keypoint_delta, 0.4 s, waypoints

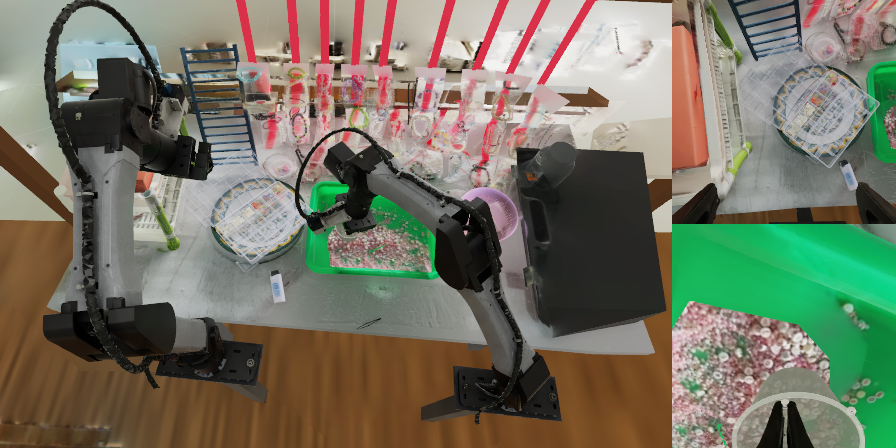R 50 839 449, -12 99 -8, -34 3 94, 5. L -264 569 437, 4 89 46, 99 2 -12, 93. Camera 871, 2 87 48, 100 -2 0

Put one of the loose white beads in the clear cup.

R500496502493501507497500499
